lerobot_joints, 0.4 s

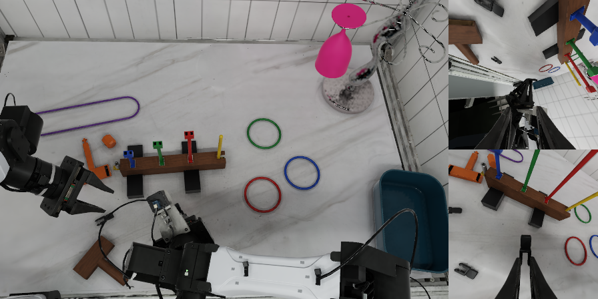R joints 78 104 70 -39 41 43, 185 45 99, 69 8 -72, 37 -89 26, 15. L joints 2 83 65 -82 43 -54, 209 196 176, -11 -69 -72, 89 -39 25, 35. Camera 0 11 849, 42 -7 -90, -3 -100 6
{"right_j1.pos": 78.0, "right_j2.pos": 104.1, "right_j3.pos": 69.9, "right_j4.pos": -39.1, "right_j5.pos": 41.5, "right_j6.pos": 43.4, "right_grip.pos": 16, "left_j1.pos": 2.0, "left_j2.pos": 83.4, "left_j3.pos": 65.3, "left_j4.pos": -82.4, "left_j5.pos": 43.3, "left_j6.pos": -54.4, "left_grip.pos": 38}

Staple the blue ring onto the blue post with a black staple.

{"right_j1.pos": 79.8, "right_j2.pos": 90.8, "right_j3.pos": 57.0, "right_j4.pos": -22.7, "right_j5.pos": 51.9, "right_j6.pos": 27.8, "right_grip.pos": 0, "left_j1.pos": -10.5, "left_j2.pos": 80.6, "left_j3.pos": 70.6, "left_j4.pos": -82.4, "left_j5.pos": 42.6, "left_j6.pos": -55.2, "left_grip.pos": 39}
